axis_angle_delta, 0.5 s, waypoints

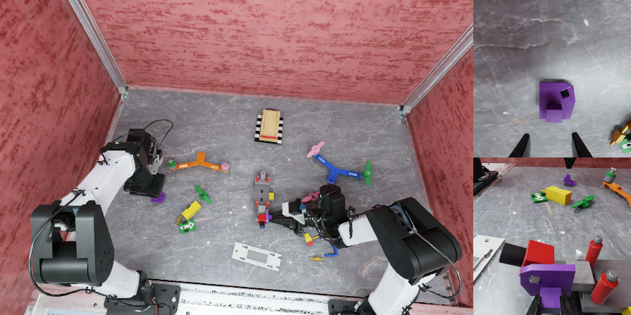R 243 -47 36, -1 96 -27, 100 1 2, 15. L 282 332 62, -3 2 -100, -7 -100 -1, 35. Camera 25 54 827, 47 3 -88, 8 -100 1

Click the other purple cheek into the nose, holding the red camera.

right position: 0.0 0.0 0.0; rotation: 0.38 -0.93 -0.03 0.5; gripper: 0.0
left position: 0.1 -0.2 -2.6; rotation: -0.08 0.30 -0.95 1.5; gripper: 3.4
